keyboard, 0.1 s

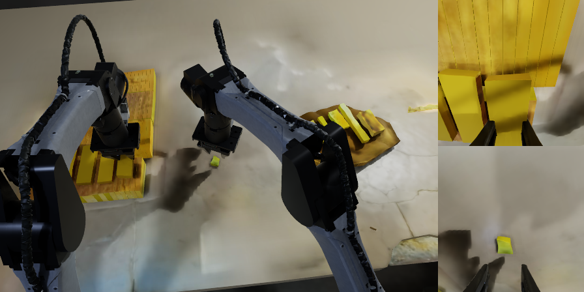R -5 655 397, -2 100 2, 94 3 -33, 36. L -225 639 377, 0 100 2, 100 0 9, 29. Camera 707, 0 84 54, 100 0 0

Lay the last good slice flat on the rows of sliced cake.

R> x1 L> w1 x2
